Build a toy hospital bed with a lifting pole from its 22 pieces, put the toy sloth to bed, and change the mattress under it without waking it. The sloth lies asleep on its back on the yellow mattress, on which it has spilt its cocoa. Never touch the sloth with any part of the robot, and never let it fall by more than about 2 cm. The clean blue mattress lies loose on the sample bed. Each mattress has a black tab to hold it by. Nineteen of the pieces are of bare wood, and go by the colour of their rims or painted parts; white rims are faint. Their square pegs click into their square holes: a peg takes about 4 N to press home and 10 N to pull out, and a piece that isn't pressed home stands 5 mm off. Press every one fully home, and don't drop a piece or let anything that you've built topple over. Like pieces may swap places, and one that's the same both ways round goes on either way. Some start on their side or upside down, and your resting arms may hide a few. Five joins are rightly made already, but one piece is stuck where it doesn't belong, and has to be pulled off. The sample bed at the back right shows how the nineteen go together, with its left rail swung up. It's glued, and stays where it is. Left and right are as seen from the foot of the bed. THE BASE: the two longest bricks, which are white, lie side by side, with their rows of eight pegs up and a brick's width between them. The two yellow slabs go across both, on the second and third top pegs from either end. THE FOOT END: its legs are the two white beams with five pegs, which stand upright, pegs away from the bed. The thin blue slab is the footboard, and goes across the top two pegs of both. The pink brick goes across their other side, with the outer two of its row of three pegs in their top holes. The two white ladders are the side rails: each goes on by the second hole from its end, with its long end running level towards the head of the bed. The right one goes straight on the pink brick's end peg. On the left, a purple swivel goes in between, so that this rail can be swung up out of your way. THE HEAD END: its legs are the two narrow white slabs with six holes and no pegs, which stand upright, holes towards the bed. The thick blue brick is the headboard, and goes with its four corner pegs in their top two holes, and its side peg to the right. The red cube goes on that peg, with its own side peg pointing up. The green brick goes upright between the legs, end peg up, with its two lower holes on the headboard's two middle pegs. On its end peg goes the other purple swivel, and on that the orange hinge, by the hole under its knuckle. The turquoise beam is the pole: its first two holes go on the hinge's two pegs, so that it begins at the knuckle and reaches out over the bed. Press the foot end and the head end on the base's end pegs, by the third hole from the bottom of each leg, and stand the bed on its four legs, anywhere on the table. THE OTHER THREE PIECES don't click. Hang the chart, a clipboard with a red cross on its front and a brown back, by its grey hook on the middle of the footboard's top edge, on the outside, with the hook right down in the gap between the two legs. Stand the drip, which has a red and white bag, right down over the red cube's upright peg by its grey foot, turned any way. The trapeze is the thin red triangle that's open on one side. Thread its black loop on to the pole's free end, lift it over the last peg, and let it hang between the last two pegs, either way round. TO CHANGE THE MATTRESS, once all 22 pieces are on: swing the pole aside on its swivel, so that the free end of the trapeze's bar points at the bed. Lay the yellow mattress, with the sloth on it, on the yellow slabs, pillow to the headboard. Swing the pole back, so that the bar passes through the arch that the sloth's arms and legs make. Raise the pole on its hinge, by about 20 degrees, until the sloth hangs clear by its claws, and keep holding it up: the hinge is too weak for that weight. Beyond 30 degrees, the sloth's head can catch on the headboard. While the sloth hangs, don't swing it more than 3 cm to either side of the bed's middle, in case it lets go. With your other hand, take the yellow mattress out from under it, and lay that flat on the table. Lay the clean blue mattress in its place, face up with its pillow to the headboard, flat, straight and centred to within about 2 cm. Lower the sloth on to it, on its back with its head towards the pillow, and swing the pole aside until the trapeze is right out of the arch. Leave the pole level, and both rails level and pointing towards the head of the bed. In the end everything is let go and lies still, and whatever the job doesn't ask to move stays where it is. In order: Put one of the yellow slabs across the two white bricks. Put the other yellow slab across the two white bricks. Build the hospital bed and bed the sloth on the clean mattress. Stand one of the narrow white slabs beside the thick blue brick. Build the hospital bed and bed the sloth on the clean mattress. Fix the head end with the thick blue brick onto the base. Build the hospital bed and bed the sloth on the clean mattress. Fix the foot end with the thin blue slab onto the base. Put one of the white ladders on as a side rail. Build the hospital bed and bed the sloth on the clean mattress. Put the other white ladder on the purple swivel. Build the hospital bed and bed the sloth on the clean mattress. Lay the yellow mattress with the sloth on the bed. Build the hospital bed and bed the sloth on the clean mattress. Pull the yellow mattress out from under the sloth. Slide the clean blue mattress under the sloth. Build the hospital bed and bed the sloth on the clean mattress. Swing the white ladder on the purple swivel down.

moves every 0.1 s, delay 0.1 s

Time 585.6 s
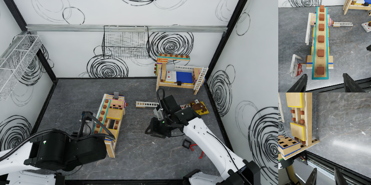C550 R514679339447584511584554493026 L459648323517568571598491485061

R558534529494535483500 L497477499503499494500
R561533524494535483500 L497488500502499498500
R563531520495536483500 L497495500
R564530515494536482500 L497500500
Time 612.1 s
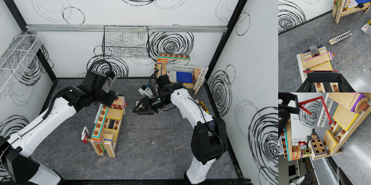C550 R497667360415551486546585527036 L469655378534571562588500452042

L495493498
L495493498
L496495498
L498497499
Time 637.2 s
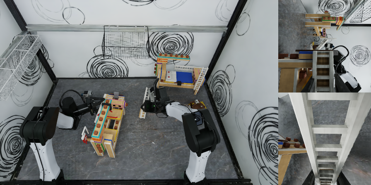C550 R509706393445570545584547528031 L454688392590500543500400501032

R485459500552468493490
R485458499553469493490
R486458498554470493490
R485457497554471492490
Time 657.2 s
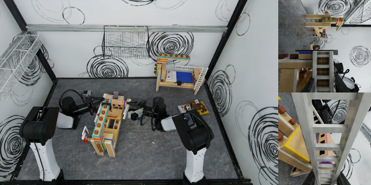C550 R485686383407512535510417554031 L453688393590501543500400501032

R503506494451498503490
R502505494453498503490
R503504494456499503490
R503503495460499502490
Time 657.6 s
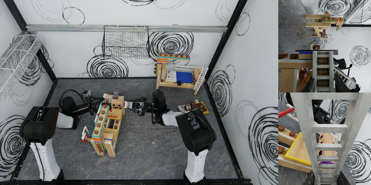C550 R485684384406519527513445582031 L453688393590500543500400501032

R503502496464499502490
R502501497469499502490
R503501499473499502490
R503501499478498503490
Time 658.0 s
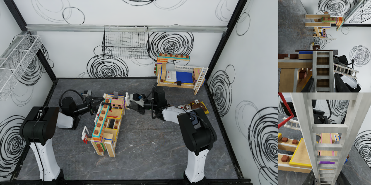C550 R485684386405524522516473595031 L453688393590500543500400500032

R502500499481498503490
R502500498487498502490
R502500498492498501490
R502500497496498501490
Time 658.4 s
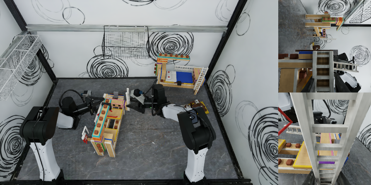C550 R485684386405525518516489598031 L453688393590500543500400500032

R502500497497498501490
R502500497
R502501497
R502500497
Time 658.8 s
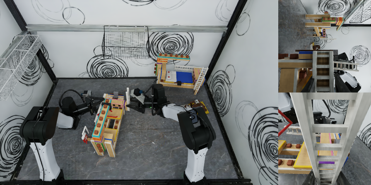C550 R485684386405525518516491598031 L453688393590500543500400500032

R502500497
R502500497
R502500497
R502500497
R501500496
R501500496
R500500496
R500500496
R500500496
R500500496
R500500496
R500500496
R500500497
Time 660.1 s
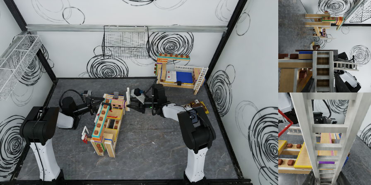C550 R486684386405525517515492598031 L454688393590500543500400500032

R500500498
hold
hold
R500500499500500500531 L499500501500498500531
R501500499500500500531 L499500501500498500531
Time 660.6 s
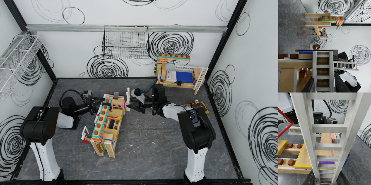C550 R486684386404524516515492599032 L454688392591500542500400500033

R501500499500500500527 L499500501500498500527
R501502500 L494500506500495500500
R501502500 L490500510500492500500
R501503501 L490500511500492500500
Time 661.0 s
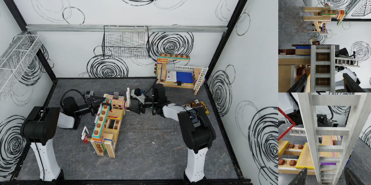C550 R485683385404524515513492599061 L456688390593500537500400500061

R501503501 L490500510500492500500
R501503501 L490500510500492500500
R501503501 L490500511500492500500
R501503501 L490500511500492500500
R501503501 L490500510500492500500
R502503501 L490500510500492500500
R502503501 L490500510500492500500
R501503501 L490500511500492500500
R501503501 L490500510500492500500
R501503501 L491500510500492500500
R501503501 L491500510500492500500
R501503501 L491500510500492500500
R501503501 L491500510500492500500
R501503501 L491500510500492500500
R501503500 L492500509500493500500
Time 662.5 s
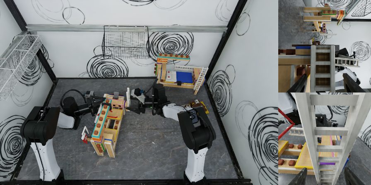C550 R486683386404524516514492599061 L456688390593500537500400501061

R501502499 L493499507500495500500
R501502499 L495499505500496500500
R501502499 L496499503
R501502499 L497499503
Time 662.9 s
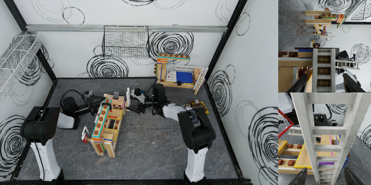C550 R486683386404524516515491599061 L455689391591501541500400501061

R501502499 L497498502
R501502499 L497498502
R500502498 L497498502
R500502498 L497498502
R500502498 L497498502
R501502499 L497498502
R501502499 L497498502
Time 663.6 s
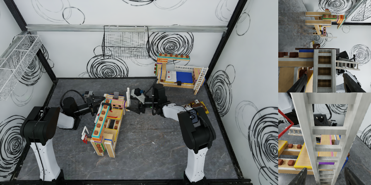C550 R486683386404524516515491599061 L455689392591501541500400501061

L498498501
L499498501
L500498500
L500498500
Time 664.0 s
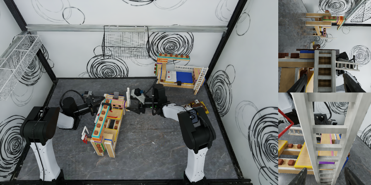C550 R486684386404524516515492599061 L454689392591501542500400501061

L500498500
L500498500
L500498500
R504498497499499499500 L496498497501501500500
R508496495 L492497494501502500500
R514491493498498499500 L485499490
R518484491 L482498487
R524481490497498500500 L478496487500500501500
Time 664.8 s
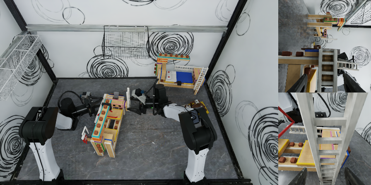C550 R488684385405526516515494599061 L450691391590502544500400504061

R528482487495499499500 L476493488500498502500
R535494485488502499500 L480485491498493506500
R541505484482504498500 L485482494496489510500
R547515483477508499500 L492480490495486514500
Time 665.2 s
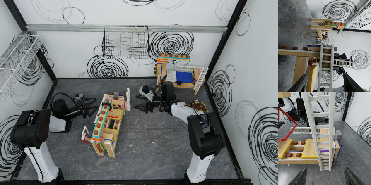C550 R498679384406528519520499598061 L442688389587505549502400507061

R550519482474510500500 L493484487493484518500
R555518482474514502500 L496490482491486522500
R558513484474518504500 L500493480490488526500
R562511487477522507483 L506488477491493531500
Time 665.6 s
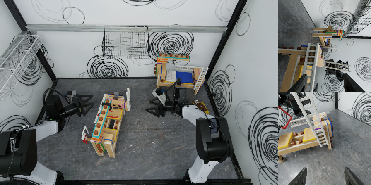C550 R517685381410535527536521591061 L439677385576519562517402509061

R563510489480525509483 L508478477494497535500
R563511490484528510491 L509467471497501538500
R563510491488529510500 L508463464498503540500
R564510494495530506500 L507468457497505542500
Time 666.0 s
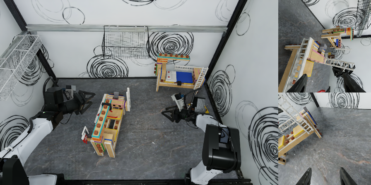C550 R539691377420538546559542569045 L444664379565540564546412509061

R567510497500531502500 L505471454496505543500
R569513500506529494500 L502481456496505543500
R571515503510526487500 L499487460496504543500
R572515509513521478500 L499495468497503543500
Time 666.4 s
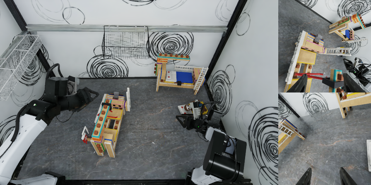C550 R561698373439539569578546543045 L449649367551560562575434502061

R572516512514518470500 L501500477498502543500
R569519513512514467500 L506504484500502542500
R565522511510511466500 L508503487503502541500
R556521510507508470500 L513501487507503536500
